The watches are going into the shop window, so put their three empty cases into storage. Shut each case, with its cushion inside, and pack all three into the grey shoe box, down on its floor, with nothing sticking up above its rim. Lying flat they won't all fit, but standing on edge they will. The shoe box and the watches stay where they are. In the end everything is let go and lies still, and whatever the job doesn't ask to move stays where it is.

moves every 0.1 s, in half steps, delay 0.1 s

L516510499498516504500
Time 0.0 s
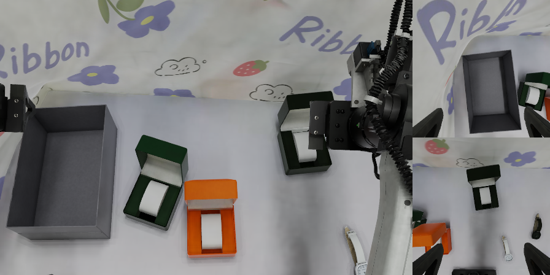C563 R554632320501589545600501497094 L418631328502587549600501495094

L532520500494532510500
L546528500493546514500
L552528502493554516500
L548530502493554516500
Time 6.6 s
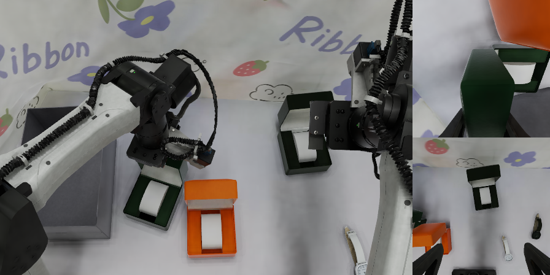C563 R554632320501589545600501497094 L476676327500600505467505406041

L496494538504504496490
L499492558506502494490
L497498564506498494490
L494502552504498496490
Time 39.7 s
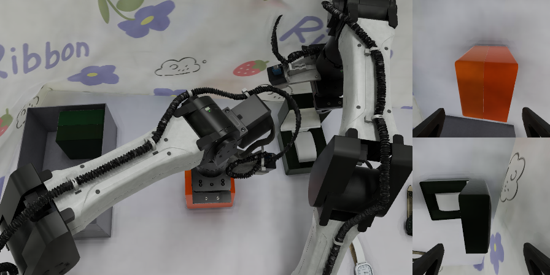C563 R556664358498599514489486598093 L501675317499599516504516401090

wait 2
L502512506
L506524510502502498500
L503530512
L496536510498504502500
L488538503492504504500
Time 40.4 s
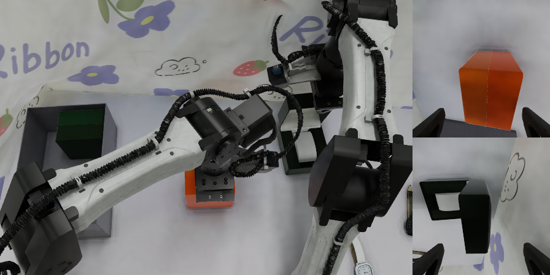C563 R556664358498599514489486598093 L503677318501598517504517402090

L486540499488504505500
L484542491478504505500
L483544487470504503500
L487544485466504502500
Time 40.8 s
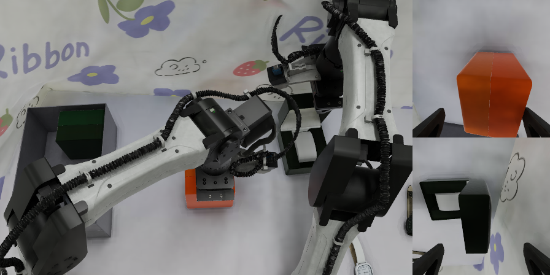C563 R556664358498599514489486598093 L503681319500599515504515401090

L493538484466502500500
L493524486472502497500
L493516486476502499500
L489510486482502499478
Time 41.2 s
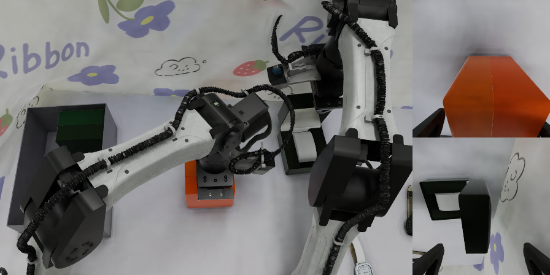C563 R556664358498599514489486598093 L503687320499600504504504400090

L489508488486502501478
L487504489492502500477
L487502489492502500480
L481464487492502502480
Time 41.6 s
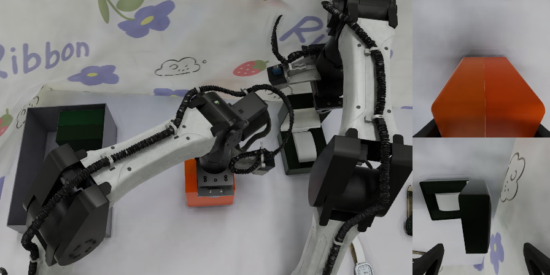C563 R556664358498599514489486598093 L503688319500600501504501400077

L475424487492504504480
L459384484502504498490
L439360479510504492490
L416352470516504489490
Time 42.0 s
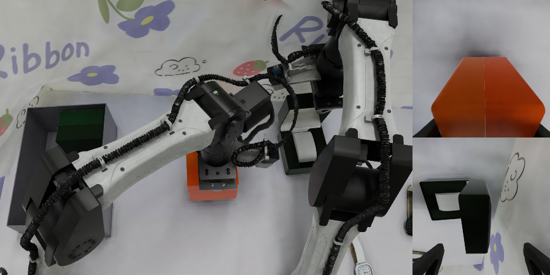C563 R556664358498599514489486598093 L504678320503600504504504400077

L427380471512504491490
L427384473516504489490
L410402470516504493490
L388396465518506493490
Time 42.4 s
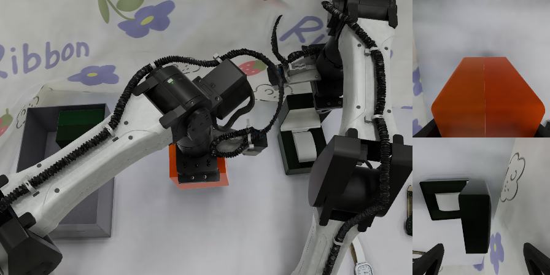C563 R556664358498599514489486598093 L496659319512598515504514401077

L374406464518506497490
L376422466516506501490
L390452469510506508490
L394484471505508512490
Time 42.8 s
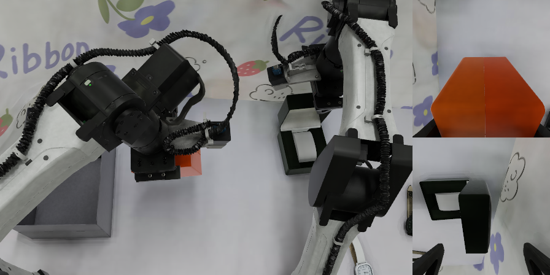C563 R556664358498599514489486598093 L482646316516596524506524403077

L392498469503508514490
L388500465503508514490
L416494470504508510490
L418492470506510508490
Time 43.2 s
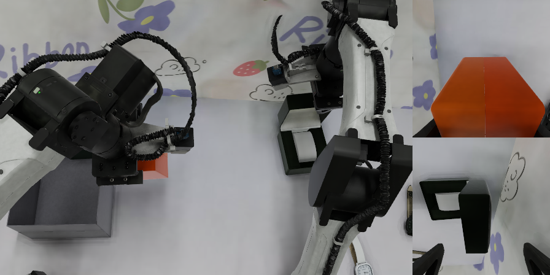C563 R556664358498599514489486598093 L466645314510596526504526403077

L414498470504510508490
L400502469504510510490
L398500463504508510490
L402504457502508508490
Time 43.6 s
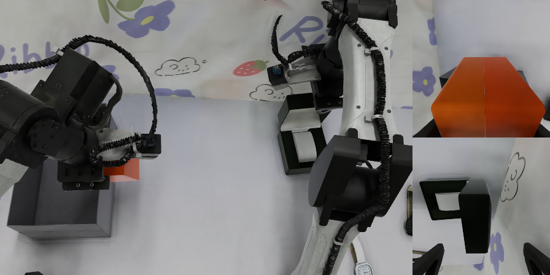C563 R556664358498599514489486598093 L455645313507596528503528404077

L406508454500506508490
L432508459498508506490
L444514465492508506490
L455518470488506505490
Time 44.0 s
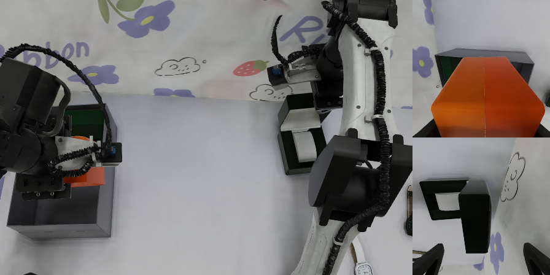C563 R556664358498599514489486598093 L441646310502595531504530405077

L453524472484504503490
L465522470486504501490
L476522469484506499490
L484522469484506497490
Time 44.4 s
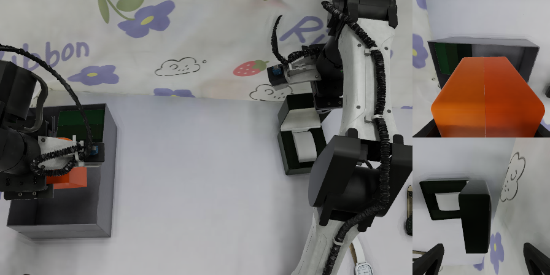C563 R556664358498599514489486598093 L433647310498596528505528404077

L489522471484506497490
L491524472482506495490
L495522472484506495490
L495522472484504495490
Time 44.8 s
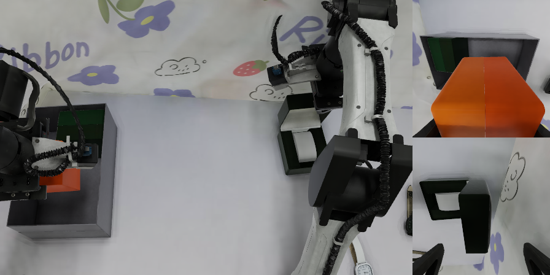C563 R556664358498599514489486598093 L430649310497597524505524403077

L495520470486504495490
L497520472486502495490
L499518472486502495490
L505516472488504495490
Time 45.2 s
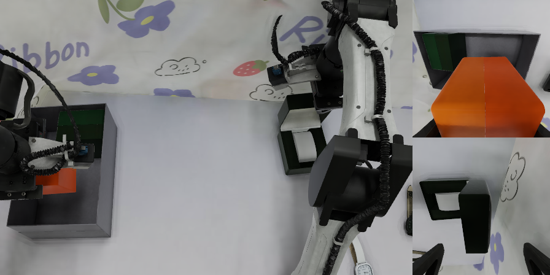C563 R556664358498599514489486598093 L428650310496597522506522403077

L505514472488504495490
L505512472490504494490
L505512472490504494490
L505510474492504494490
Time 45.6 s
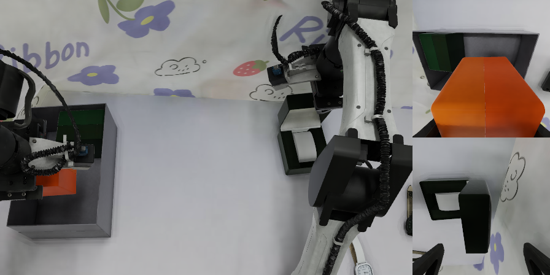C563 R556664358498599514489486598093 L428651309496598520506520402077

L505504482496502494490
L503498488
L502496494
L502496496
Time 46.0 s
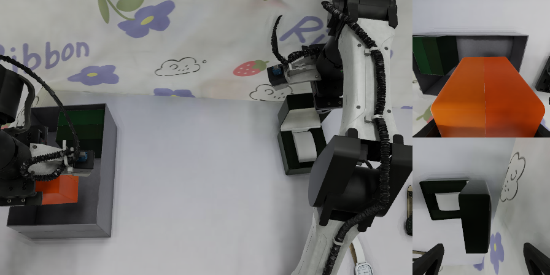C563 R557664358498599514489486598093 L429652307499599516505516401077

hold
hold
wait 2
R498516498 L506510506
R498530498502500500500 L514518509
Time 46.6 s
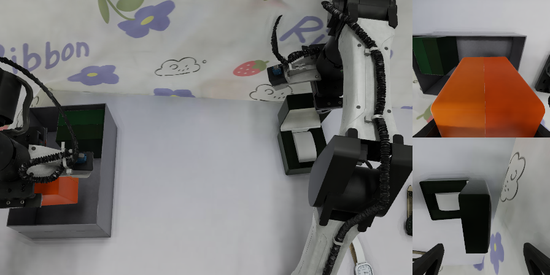C563 R557664358498599514489486598093 L429652306499599517505517402077

R496542496502500500493 L517524511498500500490
R496534500508500500493 L517524517500500500490
R496510506514500497483 L511526519500498500490
R498494510516502497486 L509528522500498500490
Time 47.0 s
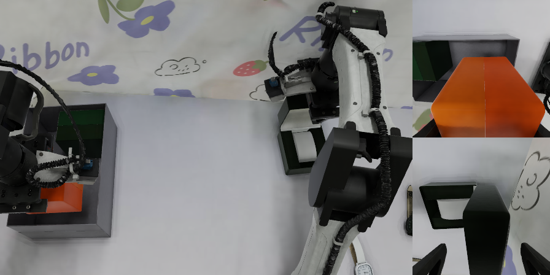C563 R556674356497600508489492599083 L431656304499599512504512401077

R498484510516502497474 L507530524500498500490
R498484506514500497481 L507532526498498500490
R496484502512500497471 L509534526
R496482502510500498480 L509534526498498498490
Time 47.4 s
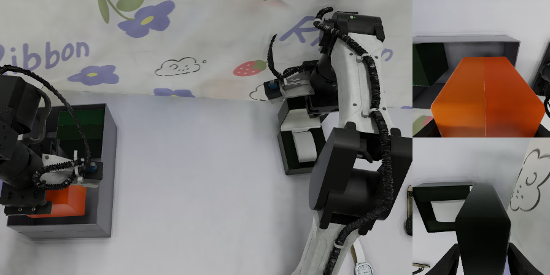C563 R556676357498599511490489599050 L431660304499600509504509400077

R496480502510500498477 L511538523496498498490
R496480498508500500484 L511542523492498498490
R490478494510502500485 L511548521490498498490
R486476491512502497485 L513550519490498498490
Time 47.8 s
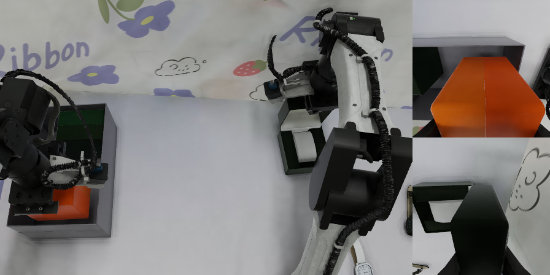C563 R556676357498599512490488599038 L432666305499600502504502400077

R469476473510504498490 L513550517490498498490
R450476458508504500490 L513550517490498498490
R433478441506502500490 L513548517490498498490
R429478435506502502490 L513544517492498498490
